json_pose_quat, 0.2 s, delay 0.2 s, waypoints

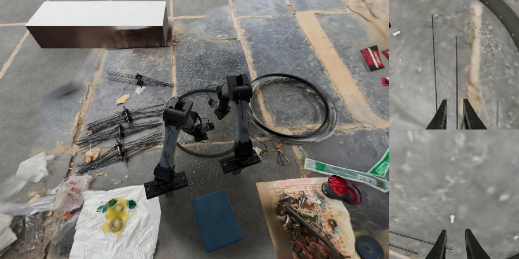R 370 -260 39, 0 -1 -100, 46 -89 1, 27. L 260 -109 38, -7 -63 -77, -99 11 0, 23. Camera -344 167 1143, 52 -17 -84, -32 -95 0
{"right": {"position": [0.370, -0.260, 0.039], "rotation": [0.003, 0.972, 0.236, 0.000], "gripper": 0.027}, "left": {"position": [0.260, -0.109, 0.038], "rotation": [0.254, 0.630, -0.699, 0.225], "gripper": 0.023}}

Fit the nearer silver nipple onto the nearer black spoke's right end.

{"right": {"position": [0.370, -0.260, 0.035], "rotation": [0.004, 0.972, 0.237, 0.000], "gripper": 0.026}, "left": {"position": [0.259, -0.113, 0.036], "rotation": [0.261, 0.628, -0.698, 0.226], "gripper": 0.022}}
